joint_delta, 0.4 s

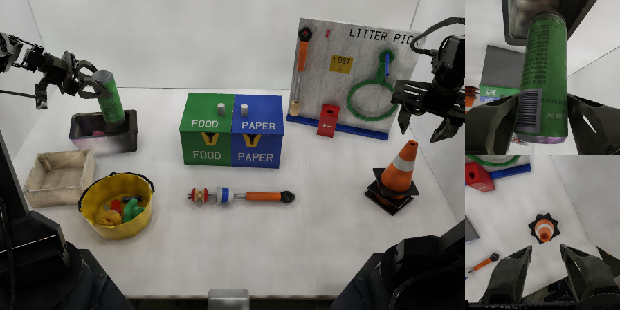R joints -17 -16 36 -3 55 14, 296 -381 219, 22 -11 -97, -48 -88 -1, 47. L joints 23 33 -7 -53 74 -69, 507 323 188, 30 -70 -65, 93 38 2, 50. Camera -257 -6 697, 72 1 -70, 1 -100 0

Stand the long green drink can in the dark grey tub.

R500500500500500500501 L508544510481471529494
